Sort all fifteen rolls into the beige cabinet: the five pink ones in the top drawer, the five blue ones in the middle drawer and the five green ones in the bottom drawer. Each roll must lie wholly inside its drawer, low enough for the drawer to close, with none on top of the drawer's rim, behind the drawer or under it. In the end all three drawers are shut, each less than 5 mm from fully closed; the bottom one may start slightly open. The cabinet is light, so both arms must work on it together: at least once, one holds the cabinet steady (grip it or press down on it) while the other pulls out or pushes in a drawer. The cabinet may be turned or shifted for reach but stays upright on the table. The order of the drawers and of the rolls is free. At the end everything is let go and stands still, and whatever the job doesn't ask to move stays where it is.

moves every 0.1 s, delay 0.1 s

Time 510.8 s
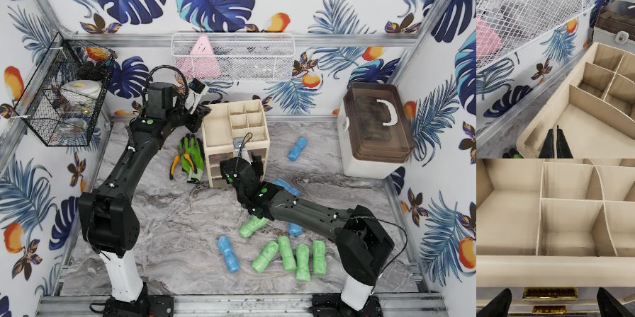C556 R500685380489539592599495514081 L477664408564544563569505428005

R494501514500499503500 L496527494489499502500
R494501514500499503500 L497527493489499502500
R495501508500499504500 L498527493489499502500
R496501502500499504500 L497527494489499502500
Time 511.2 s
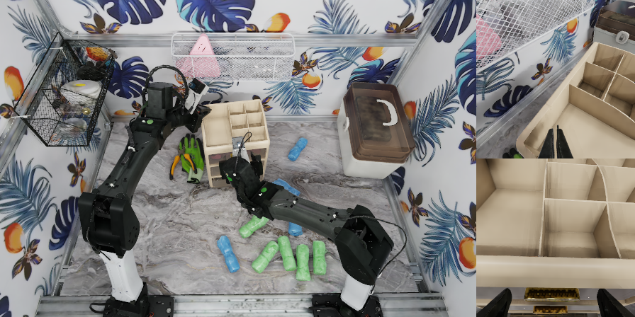C556 R500685380489539592599495514081 L477664408564544563569505428005

R497504492500499504500 L497527494489499502500
R499507483500499504500 L497528494489499502500
R502518478500500503500 L497527494489499502500
R500519478501500505500 L497527494489499502500
R500514487502501506500 L497527494489499502500
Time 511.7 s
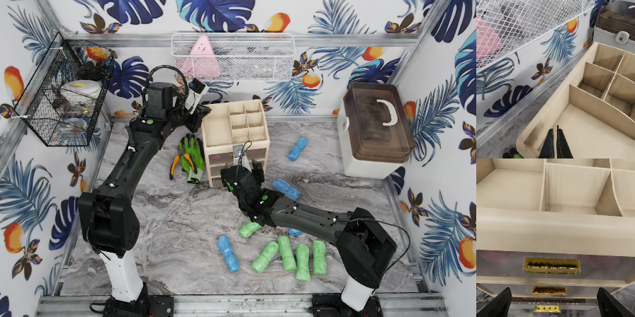C556 R501690375489540591599493515081 L477664408564544563569505428005

R500513492502501506500 L497528494489499502500
R499510496503501506500 L497527494489499502500
R498511496502501506500 L497527494489499502500
R497511496502501506500 L497527494489499502500
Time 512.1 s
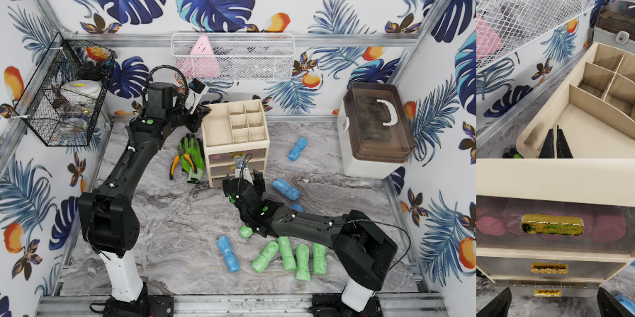C556 R502697370488540591599493515081 L477664408564544563569505428005

R497509498501501505500 L497527494489499502500
R497510498501501504500 L497527494489499502500
R497509500500501504500 L497528494489499502500
R497512500500501503500 L497527494489499502500
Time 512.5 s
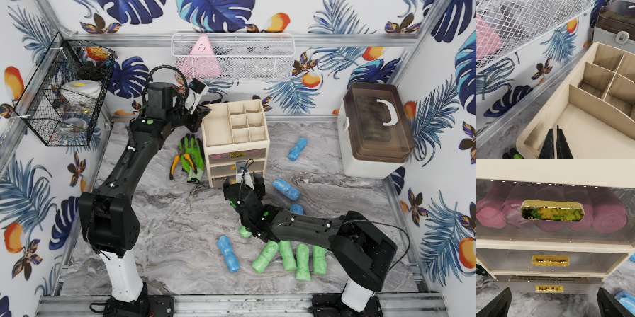C556 R502699369488538592599495515081 L477664408564544563569505428005

R497514500 L497527494489499502500
R497517500 L497527494489499502500
R497519500 L497527494489499502500
R497517501 L497527494489499502500
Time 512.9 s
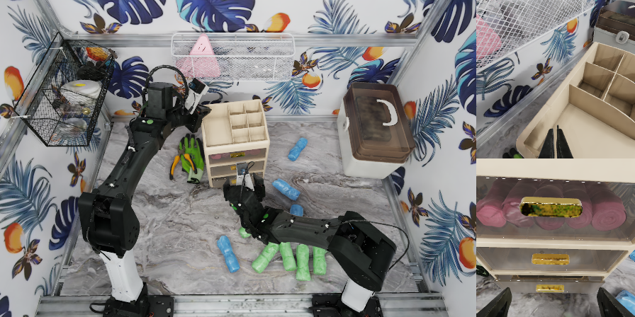C556 R503700369488536592599496514081 L477664408564544563569505428005

R497515501 L497528494489499502500
R496512501 L497527494489499502500
R497512501 L497528494489499502500
R497513501 L497527494489499502500
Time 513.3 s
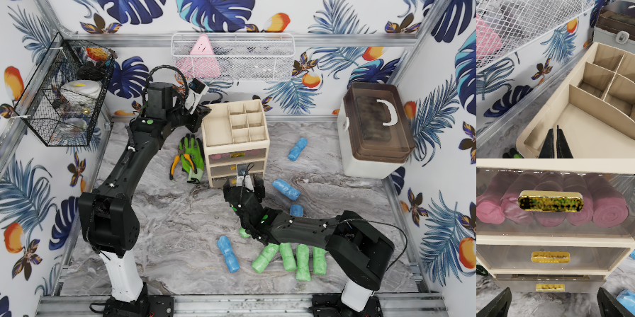C556 R502700369488536592599497514081 L477664408564544563569505428005

R497513501 L497527494489499502500
R497513501 L497527494489499502500
R497513501 L497527494489499502500
R497513501 L497527494489499502500
R497513501 L497527494489499502500
R497513501 L497527494489499502500
R498511501 L497527494489499502500
R498505501 L497527494489499502500
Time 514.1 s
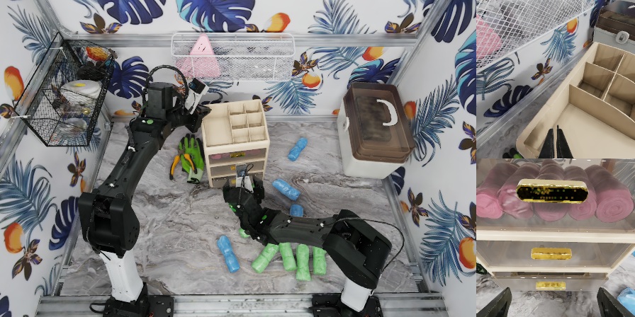C556 R502703369489538592599496514081 L477664408564544563569505428005

L497527494489499502500
L497527494489499502500
L497527494489499502500
L497527494489499502500
L497527494489499502500
R497500505 L497527494489499502500
R496500510 L497527494489499502500
R494499517 L497527494489499502500
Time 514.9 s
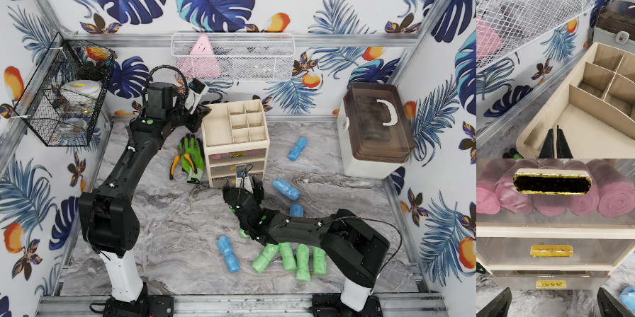C556 R502705369489538592599497514081 L477664408564544563569505428005

R492495524 L497527494489499502500
R493492527 L497527494489499502500
R493493526 L497527494489499502500
R493495522 L497527494489499502500
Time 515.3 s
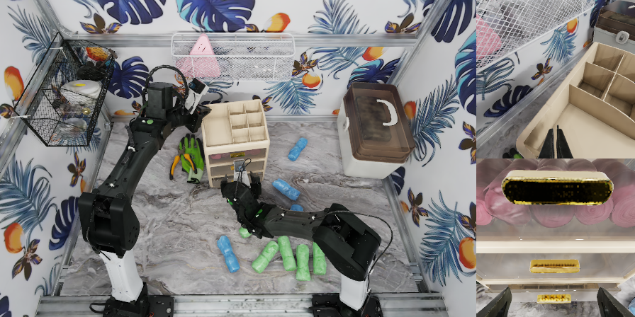C556 R500705376489538592599499512081 L477664408564544563569505428005

R492496520 L497527494489499502500
R494496517 L497527494489499502500
R495496515 L497528494489499502500
R497496511 L497527494489499502500
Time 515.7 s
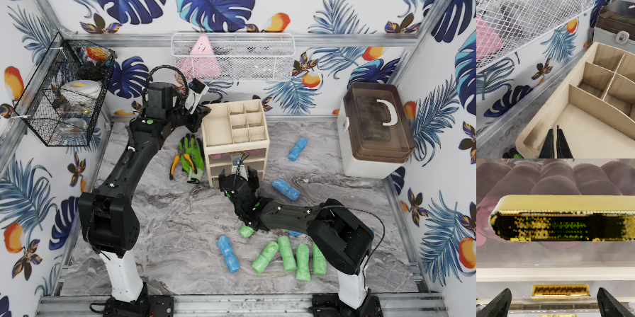C556 R498705380488538592599499514081 L477664408564544563569505428005

R499495511 L497527494489499502500
R501495510 L497527494489499502500
R501495510 L497527494489499502500
R501495510501500500495 L497527494489499502500
R501495510501500500495 L497527494489499502500
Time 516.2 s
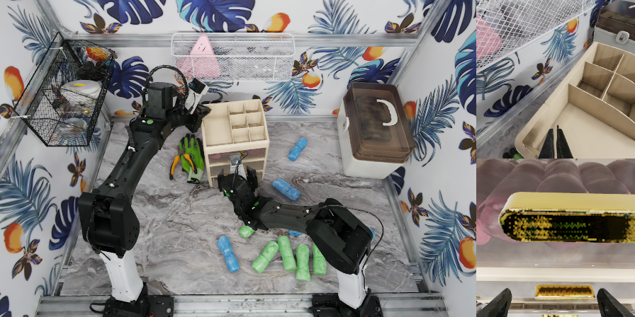C556 R497705380487539591599498514080 L477664408564544564569505428005

R501494510501500500490 L497527494489499502500
R501493510501500500490 L498527493489499502500
R501493509501500500490 L498527493489499502500
R501493509501500500490 L497527494489499502500
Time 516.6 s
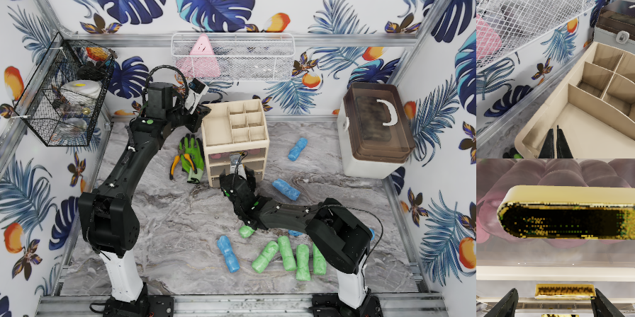C556 R497706380487539591599498515066 L476664408564544564569505428005

R501493509501501500490 L497527494489499502500
R501492509501500500490 L497527493489499502500
R500492508501500501490 L498527493489499502500
R499492508501500501490 L498527493489499502500
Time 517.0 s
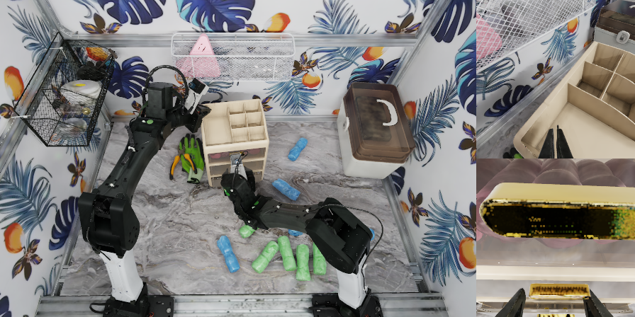C556 R498706380489539591599497514054 L476664408563544564569505428005

R497492507501499501490 L498527493489499502500
R496492507501499502490 L498527493489499502500
R496492507501499502490 L497527493489499502500
R496492507501499502495 L497527493489499502500
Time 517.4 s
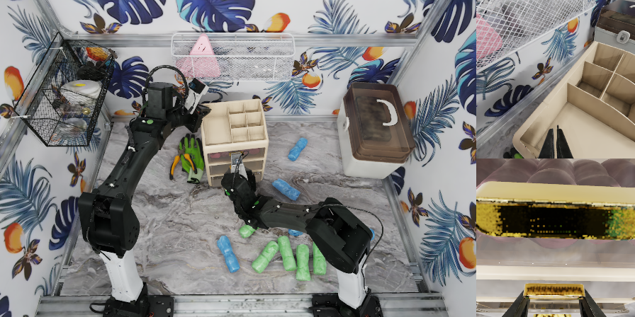C556 R499706381490539591599496513047 L476664408563544564569505428005

R496492507501499502495 L497527493489499502500
R497492502501499502495 L498527493489499502500
R497492496501499502505 L498527493489499502500
R499492483 L498527493489499502500
R502493470 L497527493489499502500
R505493458 L497527493489499502500
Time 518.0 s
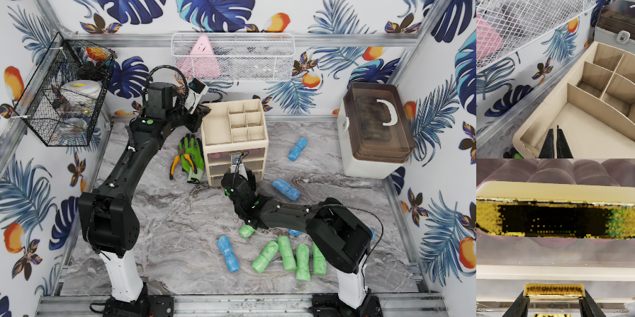C556 R499706379489539592599496513047 L476664408563544564569505428005

R506493451 L497527493489499502500
R506492453 L498527493489499502500
R506492454 L498527493489499502500
R506492456 L497527493489499502500
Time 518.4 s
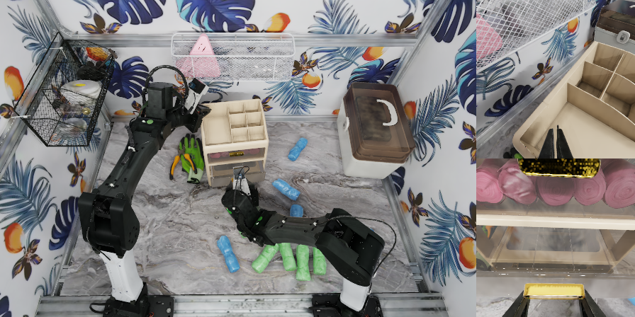C556 R501706367489539592599496513047 L476664408563544564569505428005

R506491458 L497527494489499502500
R505491460 L497527493489499502500
R505491462 L498527493489499502500
R505490467 L498527493489499502500
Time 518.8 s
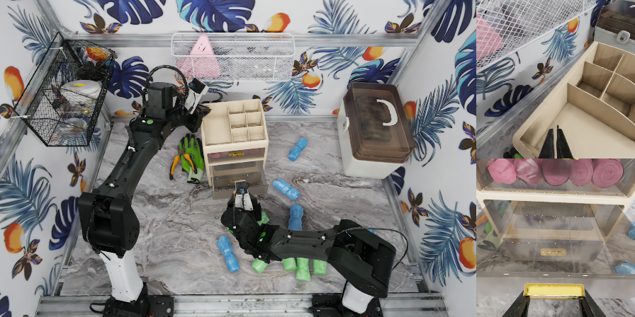C556 R502706353490539592599496513047 L476664408563544564569505428005

R504490473 L498527493489499502500
R503490482 L497527494489499502500
R503490487 L497527494489499502500
R503490489 L497527495490498502500
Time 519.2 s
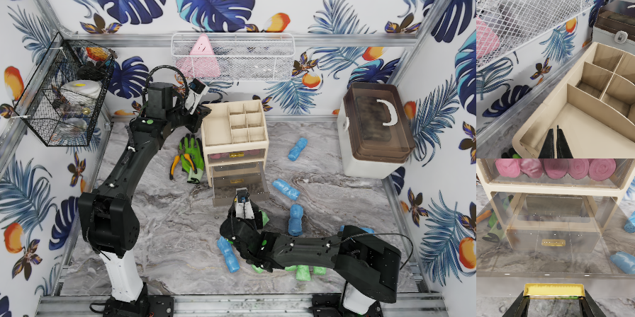C556 R503706349490539592599496512047 L477664407564544563568504427005

R503490489 L497526495490498502500
R503490489501499501535 L497527495490498502500
R503490489501499501535 L496527495490498502500
R504491491501499501520 L496526495490498502500
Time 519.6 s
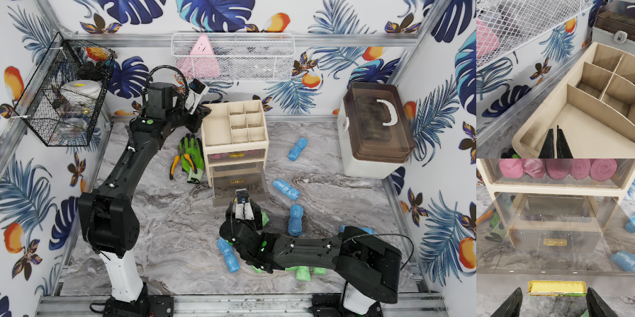C556 R501704348487538592599498514081 L477664407564544563568504427005

R508495496 L496527495490498502500
R509496497 L497527495490498502500
R508496497 L497527495490498502500
R509493492 L497527495490498502500
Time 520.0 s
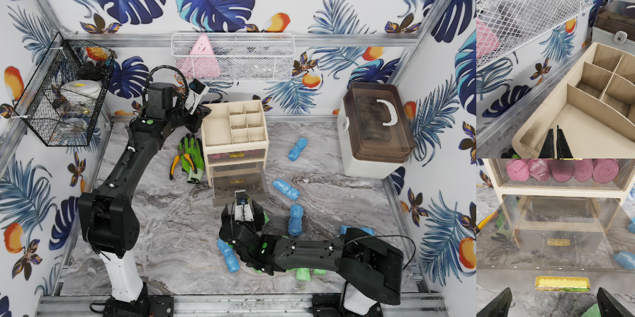C556 R501704347487538592599498515081 L477664407564544563568504427005

R509491487 L496526495490498502500
R509490482496499498495 L496527495490498502500
R509491480492497497495 L496527495490498502500
R508494478486494495490 L497526495490498502500
R503494475481491495490 L497527495490498503500
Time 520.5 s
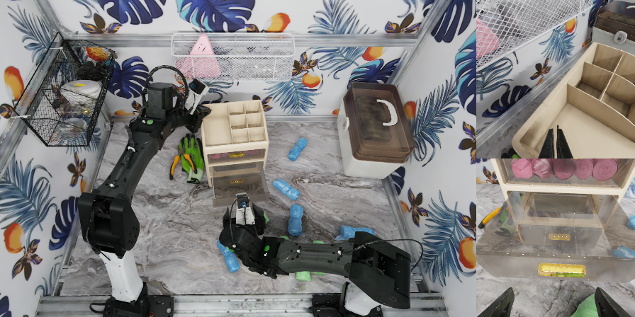C556 R502702343485544589598498517073 L477664407564544563568504427005

R496500467478489494490 L497526495490498502500
R494508459476488492495 L496527495490498502500
R493517453477489491500 L496527495490498503500
R494522452479490490500 L496527495490498503500
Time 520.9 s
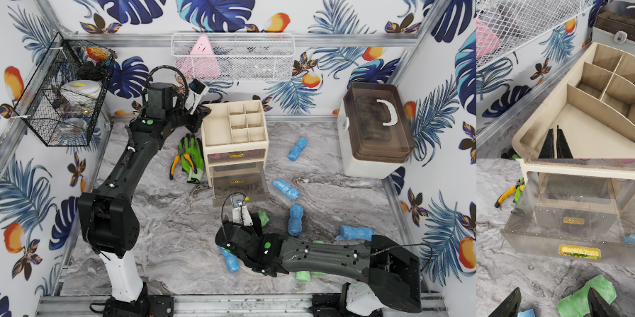C556 R497702333477560576596500529064 L477664407564544563568504427005

R495524455481493491500 L496527495490498503500
R496526460483494490500 L496526495490498503500
R498523465485496491500 L496527495490498502500
R499518470487497492500 L496527495490498502500
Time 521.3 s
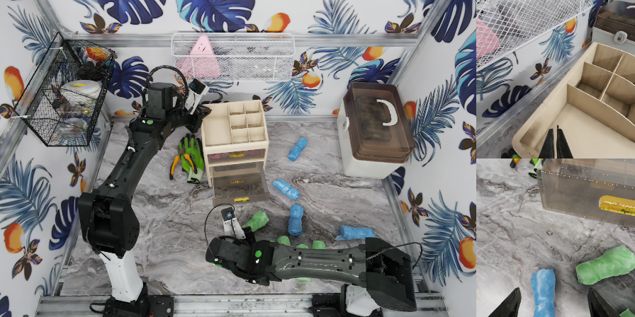C556 R493708321476573563593499536064 L477664407564544563568504427005

R500514475490497493500 L496527495490498503500
R502513481492498494500 L497526495490498503500
R504513486494498495500 L496527495490498503500
R505512490495499495500 L496527495490498502500
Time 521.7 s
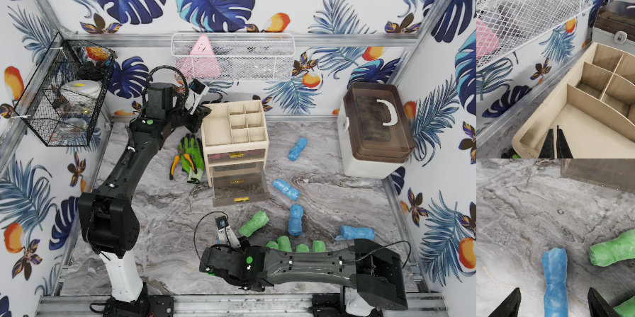C556 R491712315477579556592499539064 L477664407564544563568504427005

R505509493496499496500 L495527496490498503500
R505509494497499496500 L496527495490498503500
R505509496498499496500 L496526495490498503500
R506510497499499497500 L497526495490498503500
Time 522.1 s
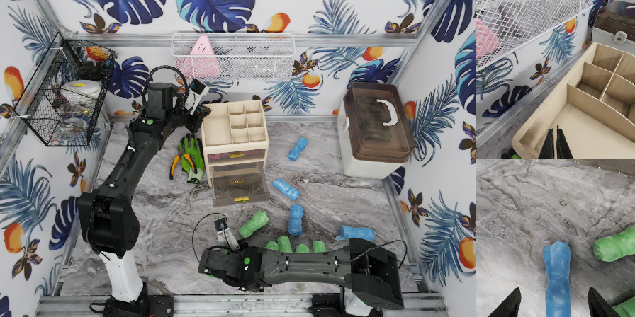C556 R491715314478581554592499539064 L477664407564544563568504427005

R506511498499499497500 L496527495490498503500
R506509498 L496527495490498502500
R508509498500499496500 L495526496490498503500
R509508498500499496500 L496526495490498503500
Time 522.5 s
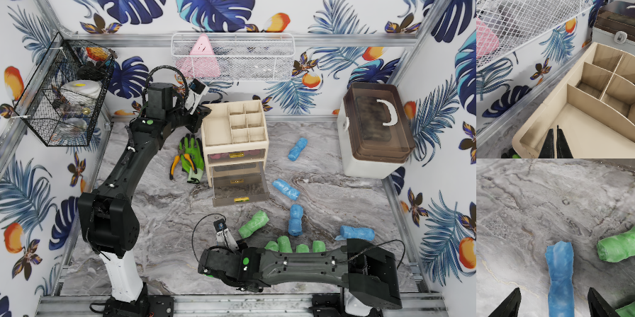C556 R490716314476581554592501539064 L477664407564544563568504427005

R510507498500500496500 L497526495490498502500
R510507498500500495500 L496526495490498502500
R510506498500499495500 L496526495490498503500
R510506498500500495500 L496527495490498503500
R510506498500500496500 L497527495490498503500
R510506498500500496500 L496526495490498502500
R510506498500500496500 L496526495490498503500
R510506498500499495500 L496526495490498503500
R510506498500500495500 L496527495490498502500
